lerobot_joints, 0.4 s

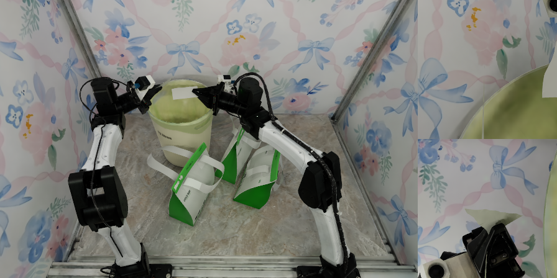R joints 34 128 122 10 -34 89, 485 134 388, 37 93 6, 7 4 -100, 0. L joints 13 102 90 8 59 36, 507 268 384, 68 -73 -3, -63 -57 -53, 0. Camera -143 84 899, 64 1 -77, 1 -100 0
{"right_j1.pos": 34.5, "right_j2.pos": 128.0, "right_j3.pos": 122.0, "right_j4.pos": 10.2, "right_j5.pos": -34.3, "right_j6.pos": 89.2, "right_grip.pos": 0, "left_j1.pos": 12.6, "left_j2.pos": 101.6, "left_j3.pos": 89.8, "left_j4.pos": 7.8, "left_j5.pos": 59.1, "left_j6.pos": 35.6, "left_grip.pos": 0}

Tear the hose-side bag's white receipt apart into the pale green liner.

{"right_j1.pos": 33.3, "right_j2.pos": 128.6, "right_j3.pos": 122.5, "right_j4.pos": 9.4, "right_j5.pos": -34.8, "right_j6.pos": 89.3, "right_grip.pos": 0, "left_j1.pos": 12.6, "left_j2.pos": 103.3, "left_j3.pos": 90.5, "left_j4.pos": 9.1, "left_j5.pos": 58.8, "left_j6.pos": 23.6, "left_grip.pos": 0}
